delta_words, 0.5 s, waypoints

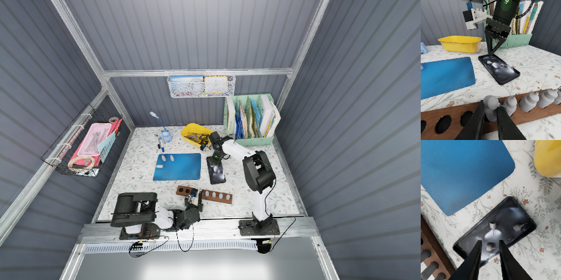R 7 822 488, -26 96 10, 54 6 84, 27. L -67 829 302, 34 26 90, 94 -3 -35, 20. Camera 892, -1 77 63, 100 1 0

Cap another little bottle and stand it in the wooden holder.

R left 26 up 34 near 6 tipnear 20 cw 28 tipleft 6 open 1 L right 3 up 23 away 53 tipaway 1 cw 15 tipright 2 close 6
